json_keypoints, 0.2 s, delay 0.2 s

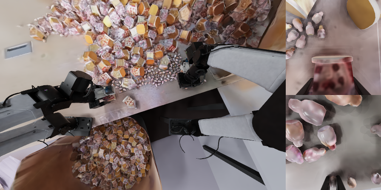R 226 -281 14, -18 0 -98, 0 -100 1, 11. L 146 142 20, 13 -43 -90, -96 -29 1, 57. Camera 69 -57 528, 19 0 -98, 3 -100 1
{"right": {"points": [247.6, -280.6, 131.8, 226.2, -265.5, 13.7, 226.1, -296.7, 13.9]}, "left": {"points": [130.9, 193.0, 127.1, 109.3, 130.6, 19.8, 182.6, 153.2, 19.4]}}

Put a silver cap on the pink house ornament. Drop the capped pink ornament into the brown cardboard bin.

{"right": {"points": [249.2, -278.5, 163.0, 228.3, -268.1, 44.9, 228.3, -288.1, 44.8]}, "left": {"points": [131.0, 192.5, 169.0, 114.1, 131.4, 61.7, 178.7, 151.5, 61.3]}}
